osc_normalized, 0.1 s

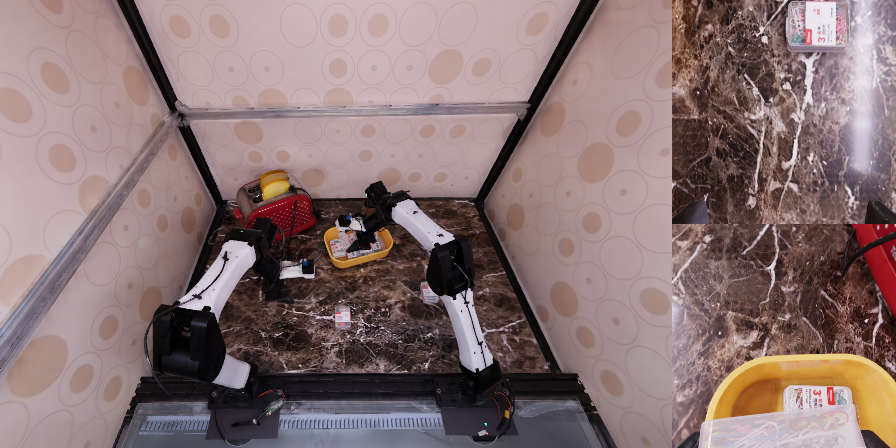R 431 23 126, -7 72 -69, 97 21 12, 71. L 244 191 149, -2 -42 -91, -100 0 2, 84. Camera -140 57 880, 65 0 -76, 0 -100 -1

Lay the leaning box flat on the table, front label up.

[-0.064, -0.100, -0.001, -0.163, -0.013, -0.053, 0.37, 0.000, 0.000, 0.000, 0.000, 0.000, 0.000, -0.78]
